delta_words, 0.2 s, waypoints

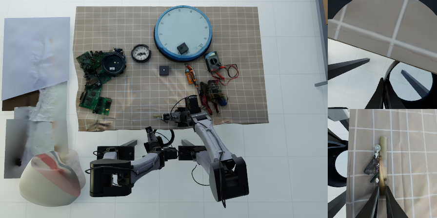R 58 808 47, -49 87 8, 0 -9 100, 16. L -67 868 -82, -17 91 38, 94 4 33, 6. Camera 823, 0 99 11, 100 0 0

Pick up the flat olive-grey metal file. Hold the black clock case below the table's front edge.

R right 5 down 1 near 17 tipnear 1 cw 1 tipright 3 close 16 L tipaway 0 close 6
